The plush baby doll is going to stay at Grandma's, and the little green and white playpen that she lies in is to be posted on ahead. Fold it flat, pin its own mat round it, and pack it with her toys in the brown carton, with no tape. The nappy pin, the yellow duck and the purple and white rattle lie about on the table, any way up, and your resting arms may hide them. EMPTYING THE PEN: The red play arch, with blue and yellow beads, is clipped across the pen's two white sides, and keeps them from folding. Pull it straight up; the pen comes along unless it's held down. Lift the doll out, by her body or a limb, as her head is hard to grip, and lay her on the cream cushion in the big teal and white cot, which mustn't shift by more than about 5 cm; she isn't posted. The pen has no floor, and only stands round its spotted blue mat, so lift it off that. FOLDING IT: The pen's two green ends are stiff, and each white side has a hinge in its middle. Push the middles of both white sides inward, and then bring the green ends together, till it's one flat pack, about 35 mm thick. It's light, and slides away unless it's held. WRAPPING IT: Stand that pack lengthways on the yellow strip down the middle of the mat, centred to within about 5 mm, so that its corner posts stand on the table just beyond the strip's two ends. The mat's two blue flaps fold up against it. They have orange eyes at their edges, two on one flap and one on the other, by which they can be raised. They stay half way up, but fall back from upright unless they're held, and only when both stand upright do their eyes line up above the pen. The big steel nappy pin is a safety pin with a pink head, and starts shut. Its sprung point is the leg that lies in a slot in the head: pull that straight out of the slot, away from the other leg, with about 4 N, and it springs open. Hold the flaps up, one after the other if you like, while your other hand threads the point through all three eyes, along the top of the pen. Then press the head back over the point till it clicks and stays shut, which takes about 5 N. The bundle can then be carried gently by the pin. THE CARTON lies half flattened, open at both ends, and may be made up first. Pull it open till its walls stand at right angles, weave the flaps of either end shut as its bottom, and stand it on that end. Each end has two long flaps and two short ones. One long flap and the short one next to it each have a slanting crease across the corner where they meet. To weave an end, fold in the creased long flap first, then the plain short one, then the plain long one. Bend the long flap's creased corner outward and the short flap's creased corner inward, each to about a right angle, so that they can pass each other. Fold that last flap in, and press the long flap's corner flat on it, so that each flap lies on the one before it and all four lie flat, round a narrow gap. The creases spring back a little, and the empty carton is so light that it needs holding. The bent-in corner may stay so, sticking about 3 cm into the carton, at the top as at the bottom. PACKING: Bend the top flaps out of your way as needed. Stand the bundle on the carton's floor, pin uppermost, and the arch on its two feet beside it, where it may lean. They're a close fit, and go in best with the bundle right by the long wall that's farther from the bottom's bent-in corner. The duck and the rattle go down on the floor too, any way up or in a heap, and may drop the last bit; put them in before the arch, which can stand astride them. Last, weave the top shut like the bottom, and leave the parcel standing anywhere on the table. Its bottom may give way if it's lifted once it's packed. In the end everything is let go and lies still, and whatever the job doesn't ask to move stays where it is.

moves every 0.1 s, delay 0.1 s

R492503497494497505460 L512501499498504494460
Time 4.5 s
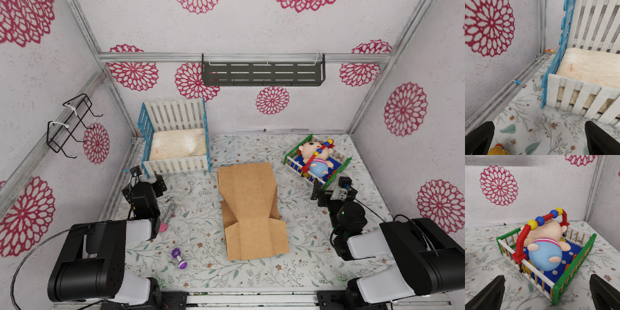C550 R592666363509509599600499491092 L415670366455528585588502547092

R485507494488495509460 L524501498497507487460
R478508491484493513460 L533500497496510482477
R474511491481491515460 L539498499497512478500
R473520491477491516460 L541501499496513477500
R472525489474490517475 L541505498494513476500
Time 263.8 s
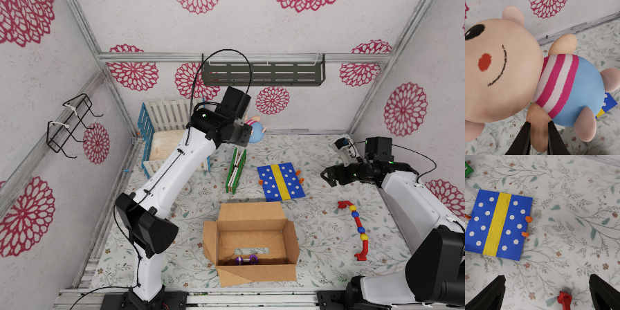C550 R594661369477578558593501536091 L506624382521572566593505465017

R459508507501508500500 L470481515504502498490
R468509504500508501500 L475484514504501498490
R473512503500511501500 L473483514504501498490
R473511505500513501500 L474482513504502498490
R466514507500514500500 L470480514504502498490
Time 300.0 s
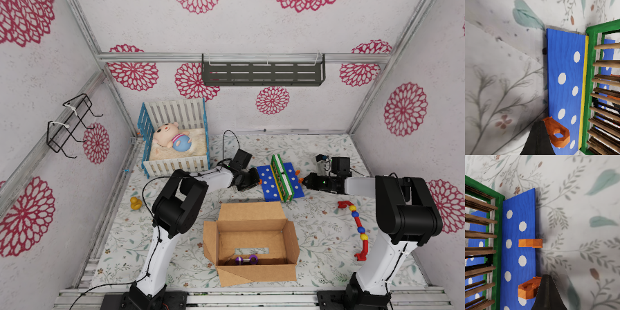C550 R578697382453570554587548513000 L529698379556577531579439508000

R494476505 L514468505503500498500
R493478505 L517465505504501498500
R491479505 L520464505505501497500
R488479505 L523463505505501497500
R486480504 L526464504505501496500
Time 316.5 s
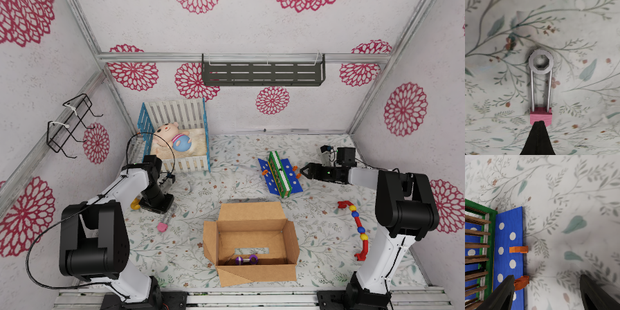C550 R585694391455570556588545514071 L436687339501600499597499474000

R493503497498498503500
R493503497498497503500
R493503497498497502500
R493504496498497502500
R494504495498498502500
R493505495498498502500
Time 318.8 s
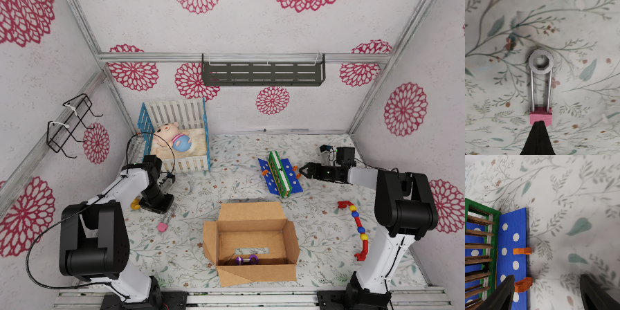C550 R584693392453569556587546516071 L436687339501600499597499474000

R498504496498499501460
R498504496498499501468
R495506496498499501477
R493508496
R492510496
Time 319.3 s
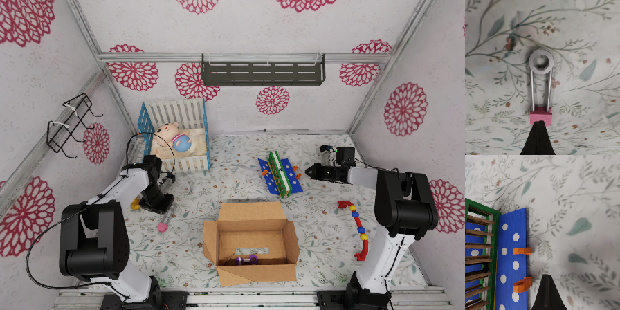C550 R583693391453569556587546516000 L436687339501600499597499474000

R491511496
R492512496
R492512496
R491512495
R490510494
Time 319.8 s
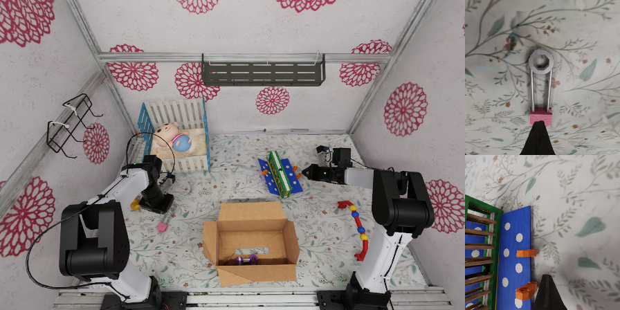C550 R580695392452568555586547517000 L436687339501600499597499474000

R490508493
R490507493
R494500494
R495492494
R494486494
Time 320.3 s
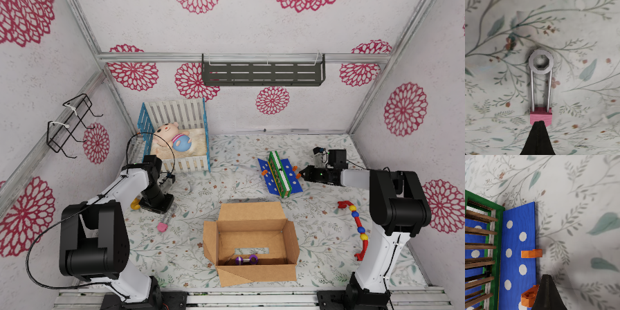C550 R577696391452569555587547516000 L436687339501600499597499474000

R492480493
R490474493
R489469495
R487469496
R486470496
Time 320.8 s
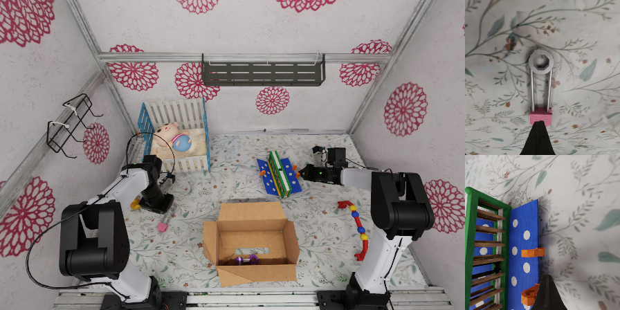C550 R576693390453570554587547515000 L436687339501600499597499474000

R484472495
R482473494
R480475494
R479477493
R479480492
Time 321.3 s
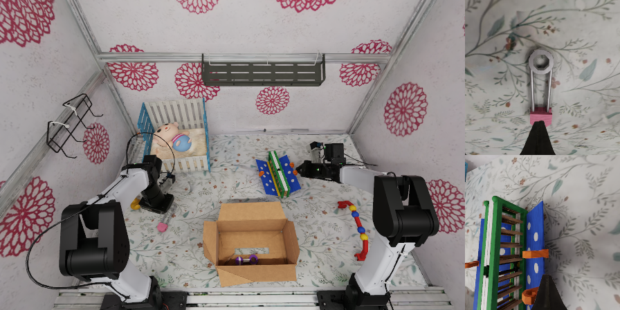C550 R571686390453569555587547516000 L436687339501600499597499474000

R479482491
R488479492
R498475493
R510473492
R518468491
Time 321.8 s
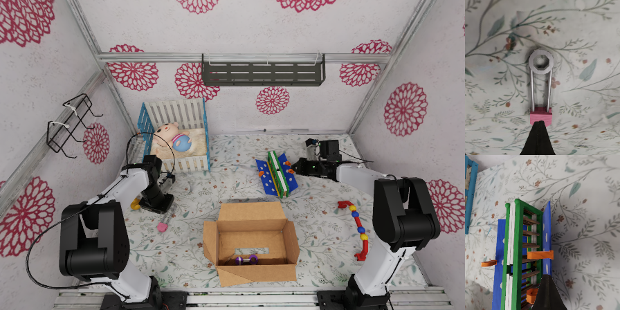C550 R566681389452569554587547516000 L436687339501600499597499474000

R520470491
R519474491
R514479491
R510483492502497500500
R509483492502497500500
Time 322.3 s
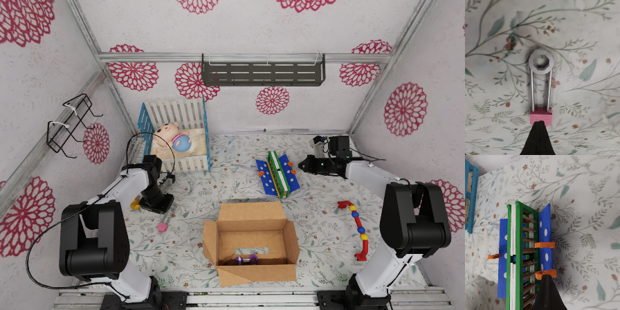C550 R571676387453570553587548514000 L436687339501600499597499474000

R509482493503498500500
R509480494503498500500
R508479495504498500500
R506482496503498499500
R504483497504499499500
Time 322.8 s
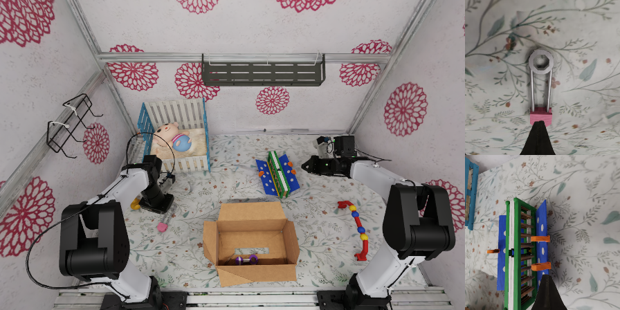C550 R574675385452571552586548514000 L436687339501600499597499474000

R502483498504499499500
R502484498504499500500
R502484498504499500500
R502485498504499500500
R502485498504499500500
R502485498503499500500
R502485498504499500500
R502485498504499500500
R502485498504499499500
R502485498504499499500
R502485498504499499500
R502485498504499500500
R502485498503499500500
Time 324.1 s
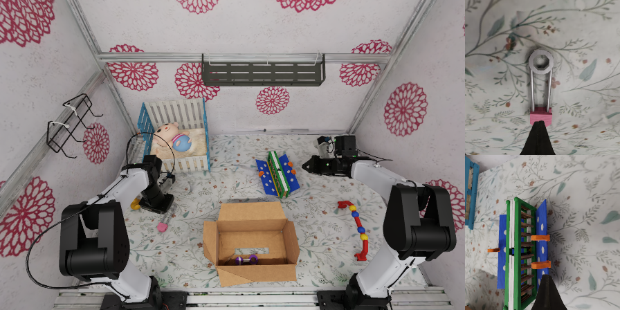C550 R574675385452571552586548515000 L436687339501600499597499474000

R502487498
R502491498
R502492499
R503491500
R502491500
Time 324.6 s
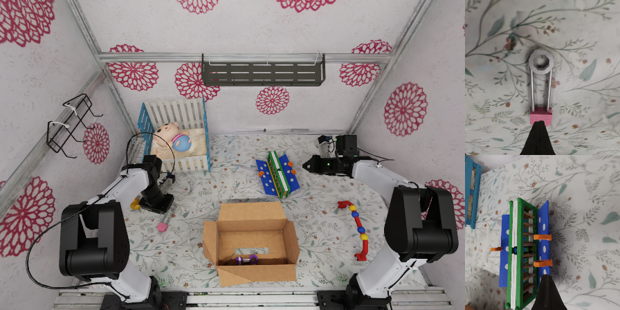C550 R575673384452570552586548515000 L436687339501600499597499474000

R501491500
R501492500
R501492500
R501492500
R501492500
R501492500 L513494504501498497500
R501493500 L526488508502497495500
R500495501 L538482513503495492500
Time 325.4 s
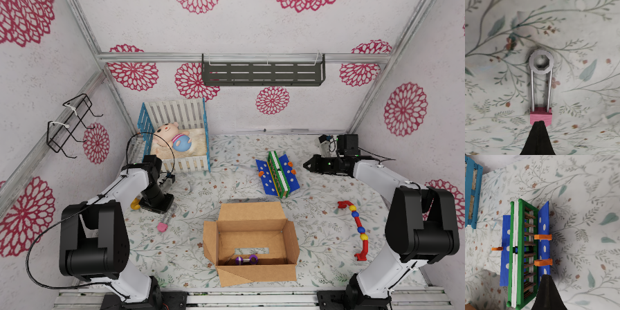C550 R575672384451570553586548516000 L437686340501600500597499475000

L535484510502496492500
L536484508501494491500
L538484507500493490500
L543482509501493489500
L537486507501494490500
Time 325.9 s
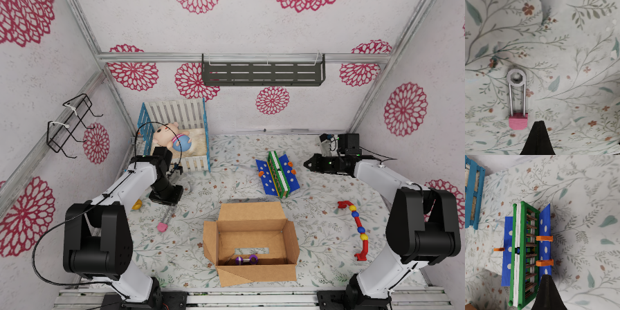C550 R575671384451569553586548517000 L447681344507600504598494479000

L537485506500494490500
L538484507500493489500
L544480511501493489500
L537485508501494490500
L538489509500494490500
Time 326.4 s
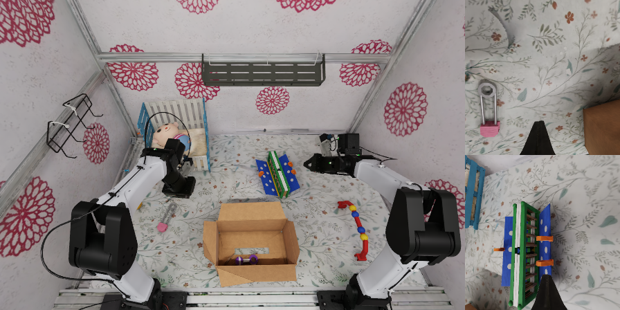C550 R575671384451569553586548517000 L462674349518598509597483484000

L539493512500493489500
L543493517502493488500
R502508502 L548495521503493486500
R504514504500501500500 L549497524504492486500
R505518506 L547498526505492486500
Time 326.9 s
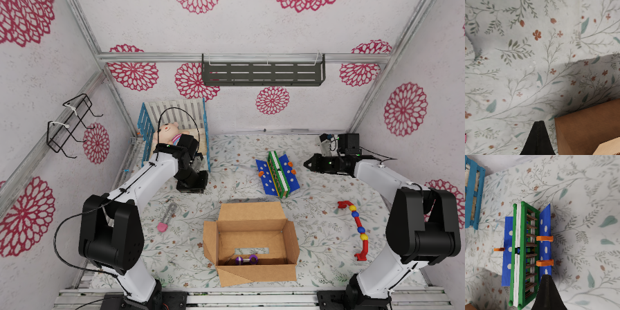C550 R575671384451569554586548517000 L475672353528596511596473492000

R507525507 L547502528506492486500
R507532506498502500500 L546504530506492485500
R507534505 L546506532506492485500
R506535504 L547507533507493485500
R507534505 L549506534507493484500
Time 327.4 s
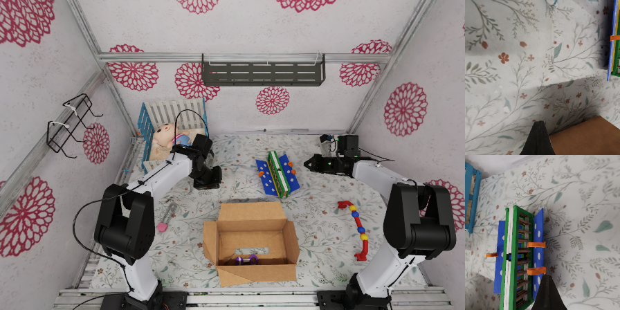C550 R577675387452568555586548516000 L489677362538591516592462500000

R507534504498502500500 L549504534508493484500
R506534503 L549503534508493484500
R504533501 L549503534508493484500
R503532501 L549502534509493484500
R500533499 L548503533508494485500
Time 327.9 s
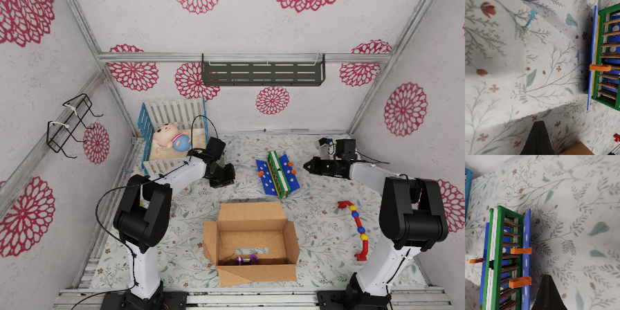C550 R578682390453568556587547516000 L503684371548585524586450506000

R498532498 L545504530508495487500
R497529496 L538500526507497489500
R498524496 L531501521506498491500
R499519497 L526501517506499493500
R499518496497502500500 L524502515505500494500
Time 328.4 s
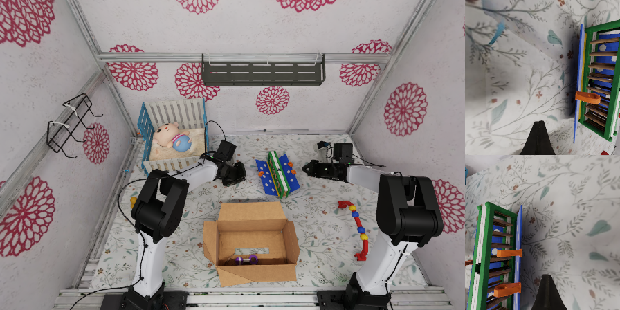C550 R578686390453568556587547516000 L514689379553579530581442510000

R499518496497502500500 L520500511505501496500
R499519495496502500500 L518500509504501496500
R499519494496502500500 L517499508504501497500
R499519494496502500500 L517499509504501497500
R499520494496501500500 L517501509504501497500
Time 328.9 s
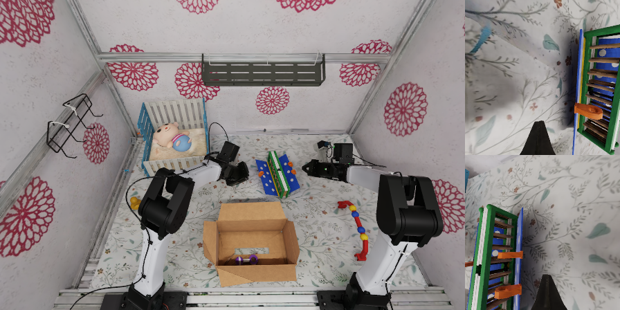C550 R578686391453567557587547516000 L518692381555578531580440510000

R499519494496501500500 L516502508504501497500
R499519494496501500500 L516502508504501497500
R499519494496501500500 L515500507504501497500
R499519494496501500500 L513497507505501497500
R499519494495501500500 L512495506505501498500
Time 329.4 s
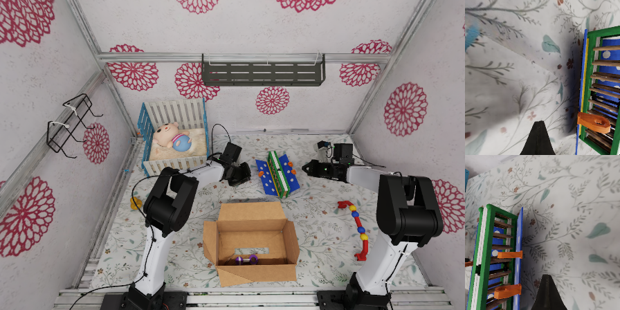C550 R578686391453567557587547516000 L520695382555578530579440510000

R499519494495501500500 L511494506504501498500
R499517495496501500500 L511495505504501498500
R499514495496501499500 L510495504504501498500
R499513495497501499500 L509497503503501498500
R499513495497501500500 L509497503503501498500
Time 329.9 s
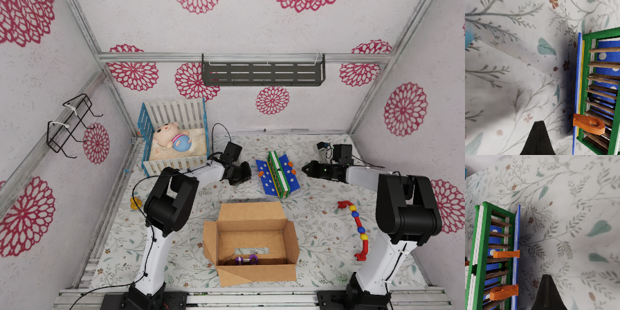C550 R578688391453567557587547516000 L520694383555577531579440509000

R499513495497501500500 L509497503503501498500
R499512496497501499500 L509498503503501498500
R499512496497501499500 L509498503503501498500
R499511497497501499500 L508498502503501498500
R499512497497501500500 L507498502503500499500
R500512496497502500500 L507498502
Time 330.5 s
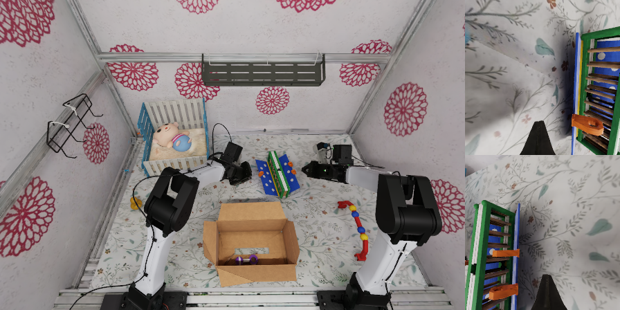C550 R578688390453568556587547516000 L521694383556577532579439508000

R500512496497502499500 L506498502
R500512497497501499500 L506498502
R500511497497501499500 L506498502
R500511497497501499500 L506498502
R500511497497501499500 L506498502
R499511497497501500500 L506498502
R499511497497501499500 L506498502
R499510497 L505498502
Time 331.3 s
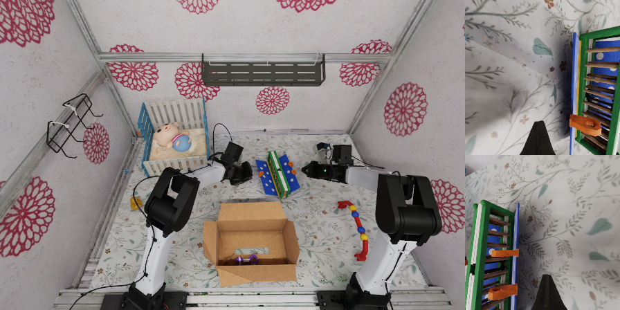C550 R578688390453568556587547515000 L522694383556576532579439508000

R500509497 L503499501
R500509497
R500509497
R500509497
R500509497
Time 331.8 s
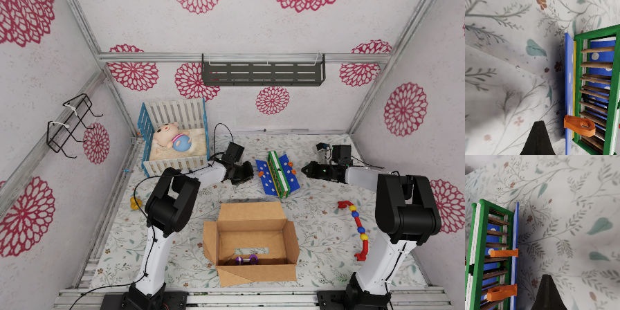C550 R578689390453568556587547515000 L523693384557575533578438507000

R500509497 L503502501
R500508497 L507503501
R497506497 L510504502
R494503497 L513502503500501500500
R491501498 L511496503
R490500498500501501500 L509491503
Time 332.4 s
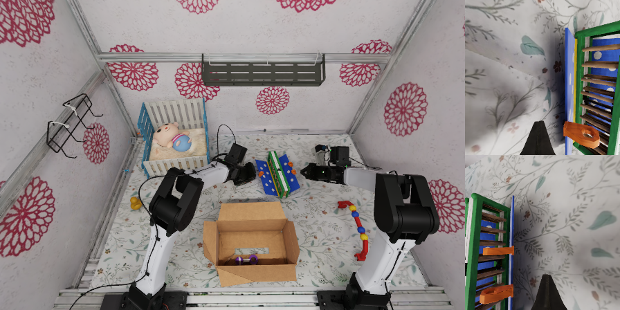C550 R577691389454570555587547514000 L526695384557575533578438506000

R491495499 L507488501
R492491500 L505488500
R493486501 L505489498
R493482501503502500500 L505490497
R493479501503502500500 L506488498
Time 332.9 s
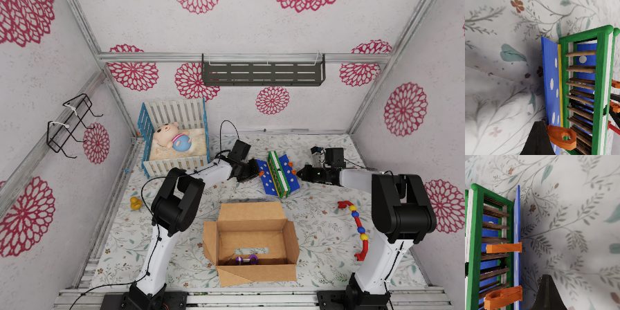C550 R573692388453571553587548513000 L529691386557575534578438505000

R493475501504501500500 L507488498
R493473501504501500500 L508489498
R493472501504501500500 L508490498
R492473500503501500500 L508491498
R491473500503501500500 L509492498
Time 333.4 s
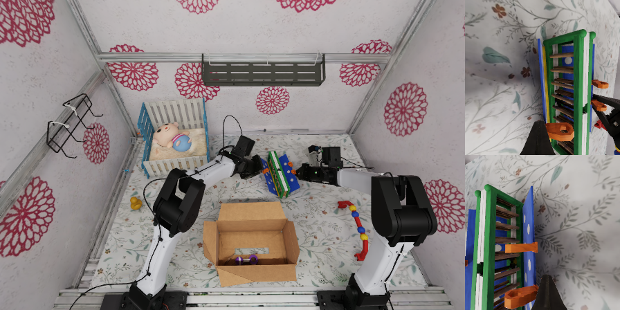C550 R570690387454571553587547512000 L532685386557574534578438505000

R489473500503501501500 L509493498
R488473501504500501500 L510494498
R488473502504500501500 L511494498
R488473502504500501500 L511495499
R489473502504501501500 L512495499
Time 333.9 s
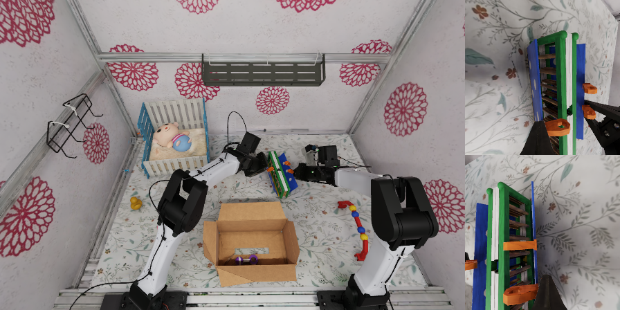C550 R566688386455572553588547512000 L537682387557575534578438505000

R489473503504501501500 L511495498
R492474503504500501500 L507497497
R495476504504500501500 L503499497
R499475505504500501500 L500500497
R500474505505500501500 L499501497
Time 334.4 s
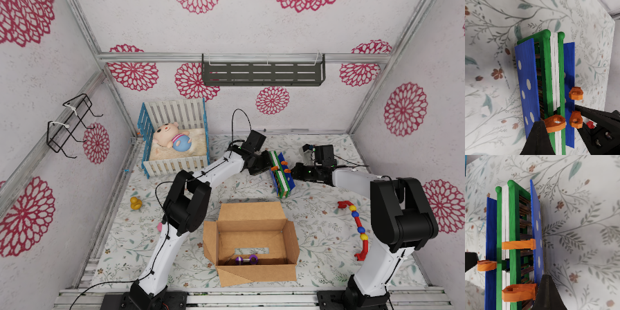C550 R563687385455572552588547511000 L541681387557575534578438505000

R503467506505500501500 L495494497
R507460506505500501500 L492487496
R512455507506500501500 L487480495
R515453508506500501500 L483472495
R517459506506500501500 L481469495
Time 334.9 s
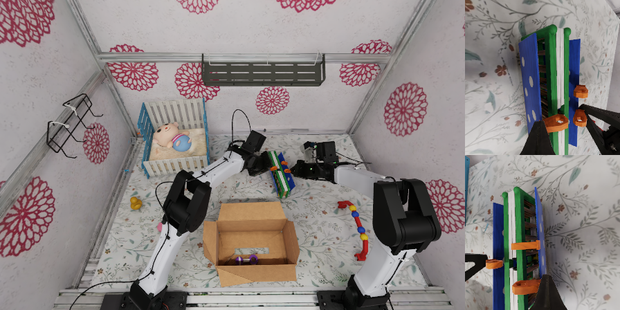C550 R564683386455573552588547511000 L540682387556576532579439507000

R515467504505499501500 L480466496
R512472502504498501500 L480467497
R509473502504497501500 L482473496
R509472504505498501500 L484479494
R508472504505498501500 L484481493
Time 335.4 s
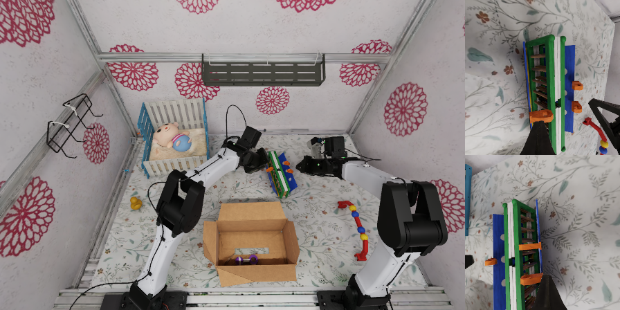C550 R570678387456572553588547509000 L535676386556576533579439508000

R508473503505498501500 L485480493
R507473504506498501500 L487478495
R505474504506498501500 L489478496
R503475503506498501500 L491480496
R501475504506498501500 L492482495
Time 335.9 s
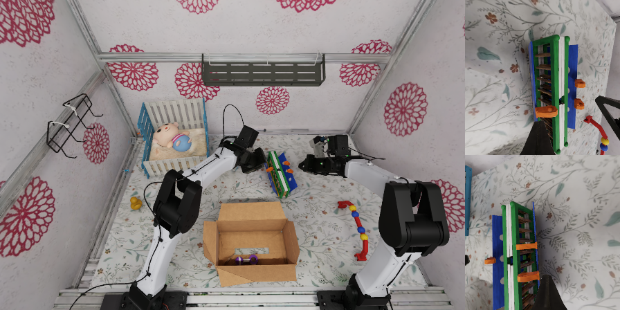C550 R572677387455573552588547509000 L533676386556576533579439508000

R501475504506498501500 L492482495
R502475504506498501500 L493483496
R502475504506498501500 L495487497
R502476504506499501500 L495490497
R502476504506499501500 L495491497
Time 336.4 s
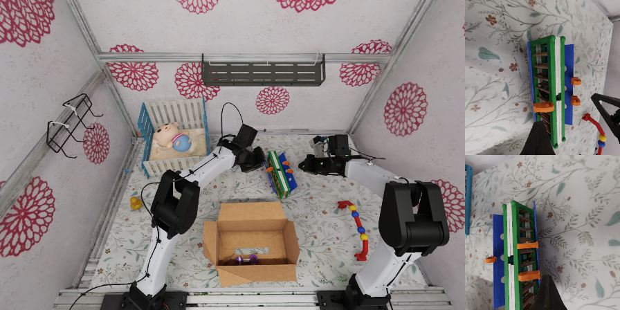C550 R572677387455573552588547510000 L532674385556576533579439507000

R502476504506499501500 L495491497
R502476504506499501500 L495491497
R502476504506499501500 L495491497
R502476504506499501500 L495490498
R502477504506499501500 L495490498
R501483503505499500500 L496491498
R500492502 L497492498
L497493498
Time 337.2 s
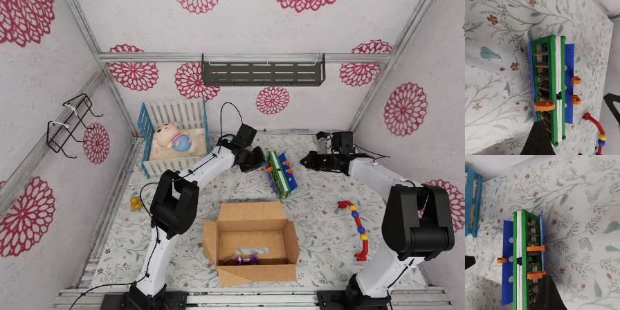C550 R572671388454569556587547513000 L532673385556576532579439507000

L497493499
L498492499
L498493499
L498494499
L498494499
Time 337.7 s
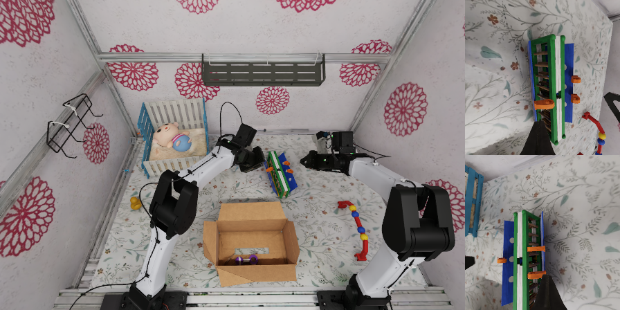C550 R572670388454569556587547513000 L531673385556576532579439507000

L498494499
R499502500 L499495499
R499502500 L499496500
L499498500
hold
R500502500
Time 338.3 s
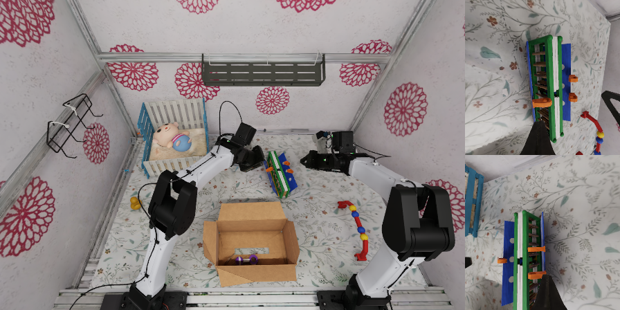C550 R572670388454569556587547514000 L531671385557576533579439506000

R496503490501499496540 L487498493499502502500
R493503480504497493540 L474495485498503505500
R491505472505497489540 L463493479498504507500
R489502468508496487540 L460490478498505508500
R490500472510497486540 L460491476498506508500
R493501473510498485527 L461496475497507509500
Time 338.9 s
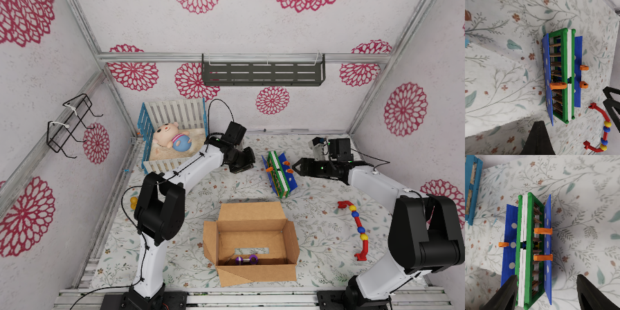C550 R569671379457571556590539520072 L520668379553580530582443505000

R494503474510498485511 L461500472496507510500
R495503474510498485500 L461501472496508510500
R495504474510498485500 L460500472495508510500
R496504476509499486500 L460499472496507511500
R496505478509499486500 L460499472495507511500
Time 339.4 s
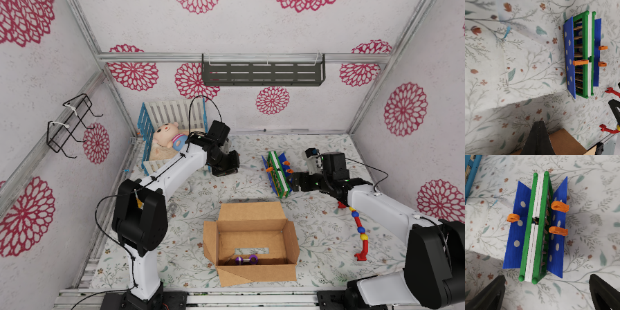C550 R564672367464571560593522529091 L504664370546585524588452500000

R497506480508500487500 L459501471495507511500
R499511486507501489500 L457504472495507512500
R500514492506502491500 L455507472495507512500
R501516497505502493500 L458509474495507512500
R499516498505502494500 L458511475495507512500
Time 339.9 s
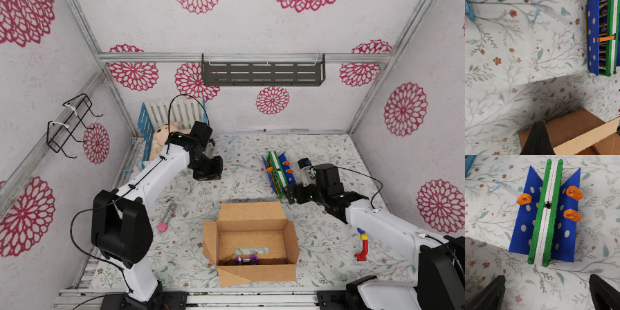C550 R560674360469570564593509535091 L488662361539590518592462495000

R498517498505502494500 L458513475495508513500
R498519498504502494500 L460513477495507512500
R499521499502502495500 L460517478495507513500
R501521500502502496500 L459521480495508513500
R502519499501502497500 L461523481495508513500
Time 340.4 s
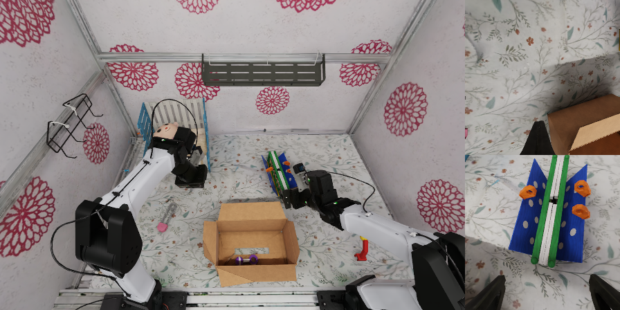C550 R558678359471569567593504536091 L475664354530595513595471490000

R502519498501502497500 L460524482495508513500
R502518499501502497500 L460523482495508513500
R502519499501502498500 L461521482495507512500
R503520498500502498500 L460521483496507512500
R503520498500502498500 L460522482495508512500
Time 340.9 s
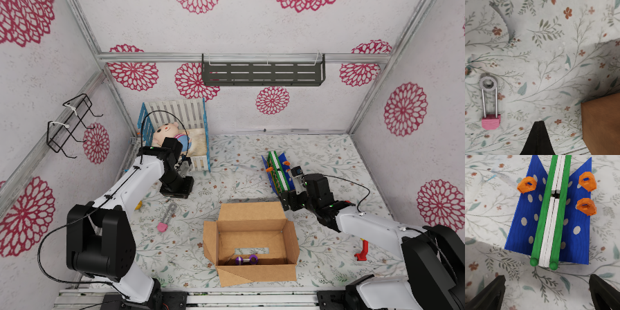C550 R557682359472568567593502536091 L460672347518598507597483484000

R503518498500502498500 L461521484496508512500
R503518498500502498500 L463520487497508511500
R502517498500502498500 L467519490498507510500
R502517497500502498500 L471517492498506509500
R503516497500502498500 L476514494498506508500
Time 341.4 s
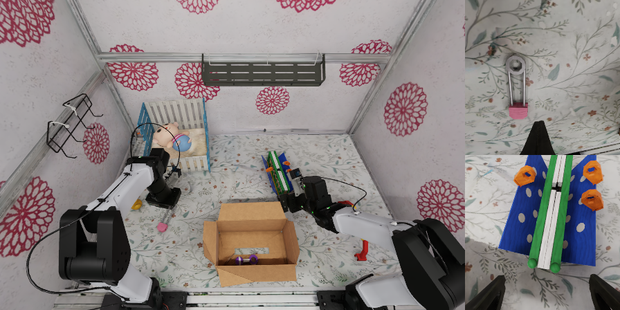C550 R557686359472568567593502536091 L445679340507600501597494477000

R504514496500503498500 L483511496498505507500
R504514497500503498500 L486511498499503505500
R504514497500503498500 L489511499499502504500
R504515496 L489512499499501503500
R504515496499502499500 L490511500
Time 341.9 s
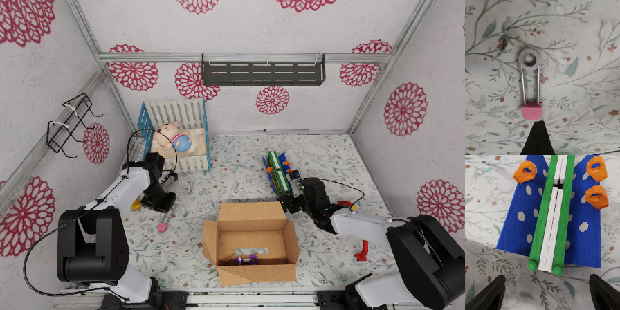C550 R557687360473568568593501536091 L440683338502600500596498473000

R504514496 L491511499
R503515496 L491512499
R503515495 L492512499497500502500
R504514495499502499500 L494510499497500502500
R504512495499502499500 L496509498497500501500
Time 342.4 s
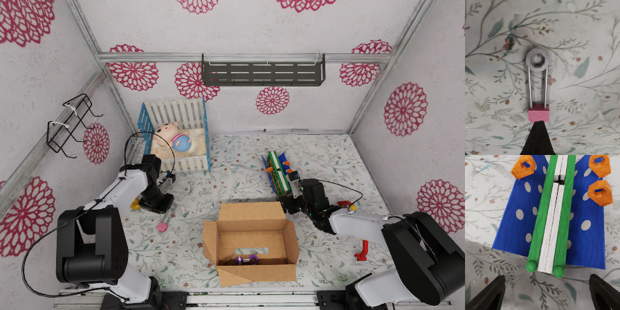C550 R556689360473568568593501536091 L437685339502600502596499473000

R504510495 L497509497496500501500
R504510495498502499500 L497509497496500501500
R504511495498502498500 L498509497496500501500
R504511495498502498500 L498509497496499502500
R504511495498502498500 L498509497496499502500
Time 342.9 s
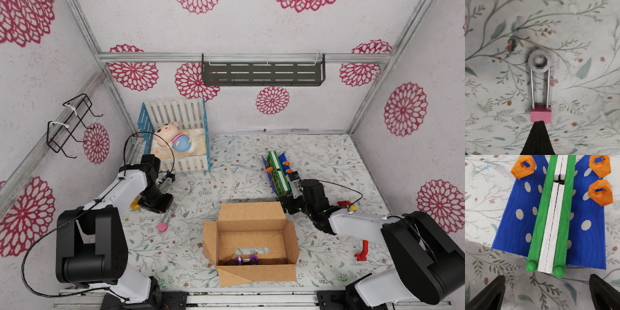C550 R556690360473567569593501536091 L437685339501600503596499472000

R504511495498502498500 L498509496496499502500
R504511495498502498500 L498509496496499501500
R504510495498502499500 L498509496496499501500
R503507496 L498508496496499501500
R502502499 L498508496496499501500
R500500500 L498508496496499501500
L498508496496499501500
